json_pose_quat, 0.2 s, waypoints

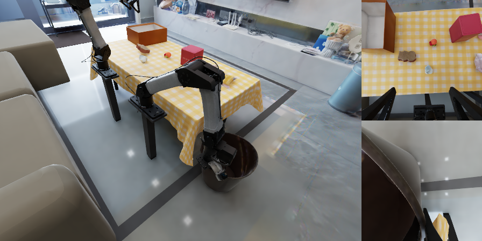R 90 -584 -181, 11 2 -99, -97 21 -11, 6. L 279 272 315, 47 -1 -88, -2 -100 0, 95. Camera -350 -814 553, 52 51 -68, 74 -68 5
{"right": {"position": [0.090, -0.584, -0.181], "rotation": [0.051, -0.626, 0.777, -0.028], "gripper": 0.006}, "left": {"position": [0.279, 0.272, 0.315], "rotation": [0.003, 0.969, -0.012, 0.245], "gripper": 0.095}}

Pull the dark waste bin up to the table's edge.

{"right": {"position": [0.095, -0.534, -0.164], "rotation": [0.051, -0.636, 0.769, -0.043], "gripper": 0.000}, "left": {"position": [0.279, 0.272, 0.316]}}
